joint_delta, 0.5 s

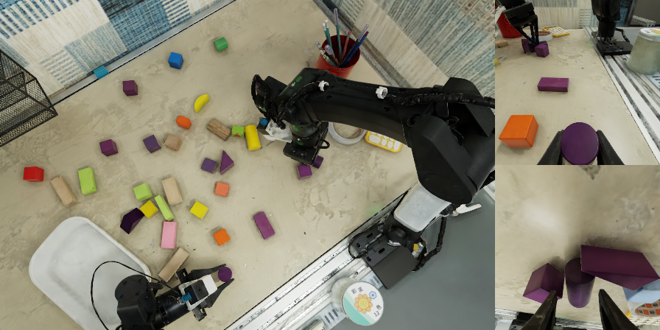R joints 15 104 66 -66 3 -13, 252 -246 42, -23 -11 -97, 47 -88 -1, 42. L joints -25 96 9 47 65 38, 141 67 54, -11 -96 -27, -99 11 1, 30. Camera 151 1 762, 22 -15 -96, -57 -82 0

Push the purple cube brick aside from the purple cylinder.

R501522486553500501499 L500514499513500500497
